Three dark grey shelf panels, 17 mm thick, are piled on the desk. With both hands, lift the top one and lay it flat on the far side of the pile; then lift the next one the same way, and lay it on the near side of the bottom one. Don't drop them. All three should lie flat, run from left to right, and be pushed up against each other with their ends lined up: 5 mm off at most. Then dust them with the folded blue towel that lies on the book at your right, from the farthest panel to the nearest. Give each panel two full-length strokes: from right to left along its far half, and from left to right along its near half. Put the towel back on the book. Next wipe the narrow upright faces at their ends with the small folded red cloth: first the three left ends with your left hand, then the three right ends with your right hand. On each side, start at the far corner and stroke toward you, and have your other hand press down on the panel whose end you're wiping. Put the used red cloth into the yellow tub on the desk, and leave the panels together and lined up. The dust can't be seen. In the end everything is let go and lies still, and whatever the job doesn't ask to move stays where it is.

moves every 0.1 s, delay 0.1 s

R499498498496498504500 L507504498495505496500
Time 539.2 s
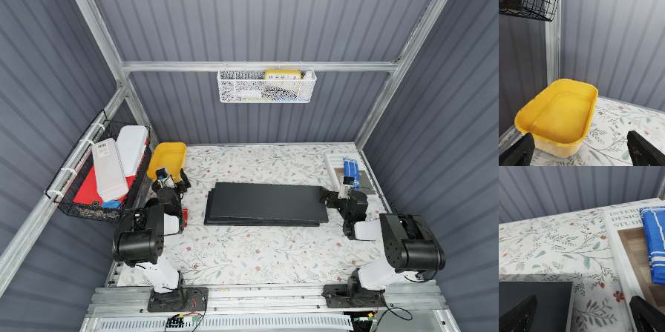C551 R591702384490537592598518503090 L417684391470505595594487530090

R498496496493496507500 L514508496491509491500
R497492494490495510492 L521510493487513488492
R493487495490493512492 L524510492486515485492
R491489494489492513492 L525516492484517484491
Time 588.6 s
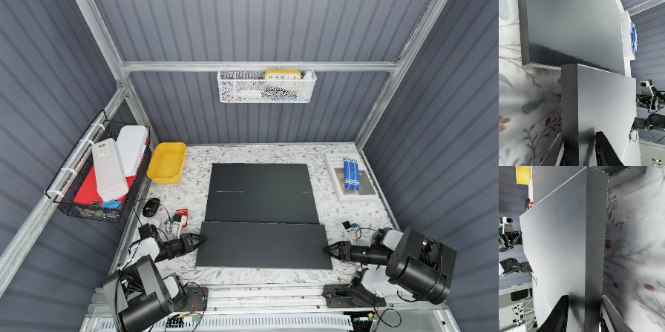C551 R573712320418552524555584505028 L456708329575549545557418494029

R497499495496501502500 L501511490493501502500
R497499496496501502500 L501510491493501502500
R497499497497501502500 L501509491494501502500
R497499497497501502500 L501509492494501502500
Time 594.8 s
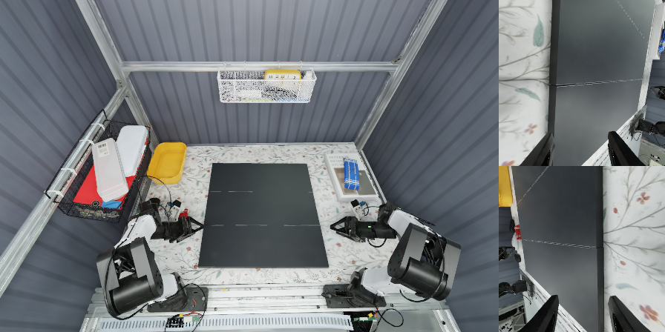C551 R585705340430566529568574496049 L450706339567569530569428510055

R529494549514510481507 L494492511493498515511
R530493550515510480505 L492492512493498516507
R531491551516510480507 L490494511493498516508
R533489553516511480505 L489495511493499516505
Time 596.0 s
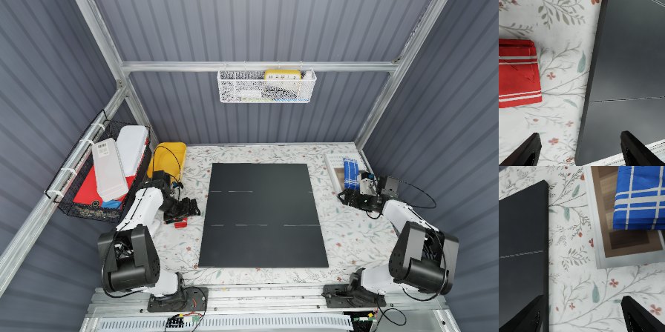C551 R605702374476576561593535493074 L441702350530595512593468516078

R536475559521512479506 L473501510495501517500
R536474558521512479500 L472501510495502517500
R528475546518510484500 L480500506497502513500
R526474543518509485505 L481500506497502512500
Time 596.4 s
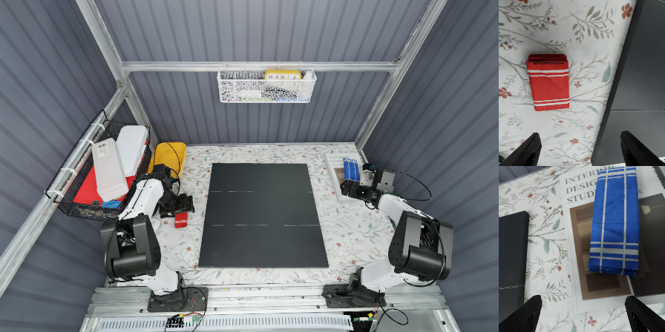C551 R612700386493572569597520489080 L433702354516598507597483517078

R524474541518508486505 L482499506497501511500
R523474541517508486500 L482499508497501511500
R518476534515507489500 L487499506498501508500
R516475531515506490505 L488499504499501508500
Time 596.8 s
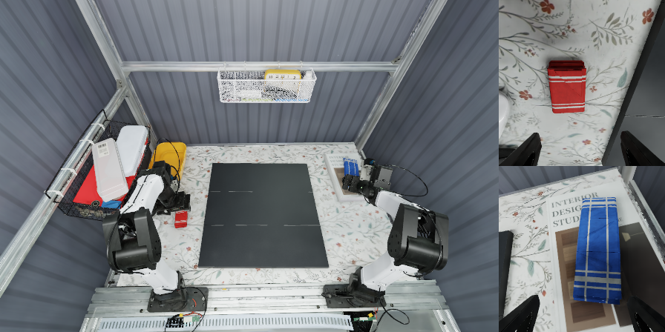C551 R617699393504567574598511485085 L429703355508600503598492516078

R515475529515505490505 L489499504499501507500
R514477529514505491500 L489498505499501507500
R512477527513504491500 L490498506499501506500
R512477526513504491500 L491499505499501506500
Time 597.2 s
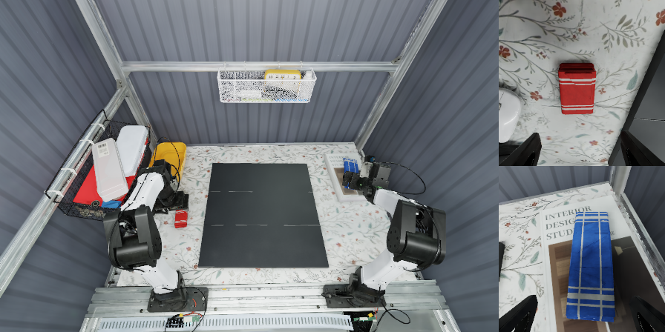C551 R620698397510564576598507482089 L426703356503600501599497515078

R511476525513504492500 L492499505500501506500
R511477524513504492500 L492499505500501505500
R510478523513504492500 L492498505500501505500
R509478521512503493500 L494498505500500504500
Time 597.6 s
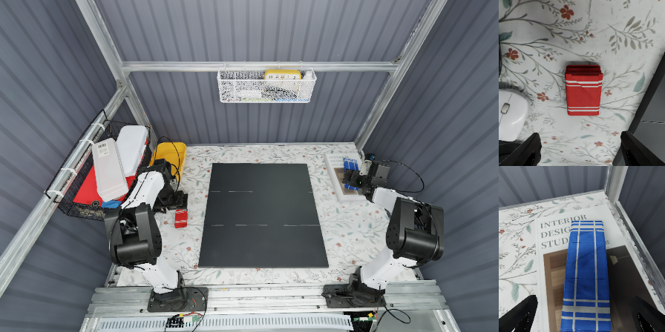C551 R621697400514561578598503480089 L425703356500600500599500514078

R507479519511502494500 L496498504500500504500
R506479517511502495500 L497498503
R505479516510502495500 L497498503
R505480515510502496500 L497498503
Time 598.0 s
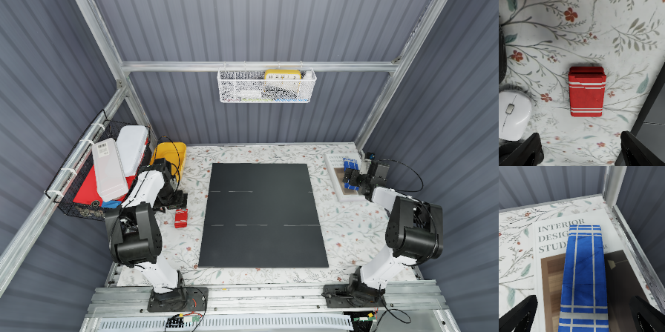C551 R622697401515560579598502480089 L424703357498600499599502514078

R505481515510502496500 L498498502
R504482514509501497500
R504485511508501497500
R503488508506501498500
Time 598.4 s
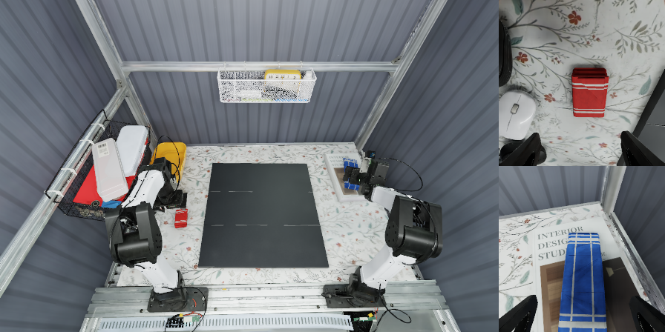C551 R623695403517556581598500479089 L423703357496600500599504514078

R502492505504501499500
R500496502
hold
hold
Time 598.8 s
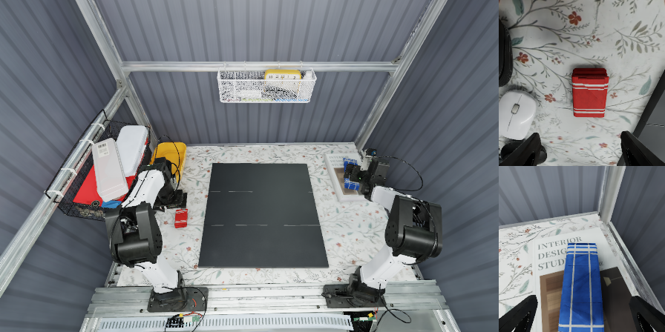C551 R623692405519552583598499478089 L423703357496600500599504514078

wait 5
R501508503
R501514507
R502520510
R502520512
R503516513
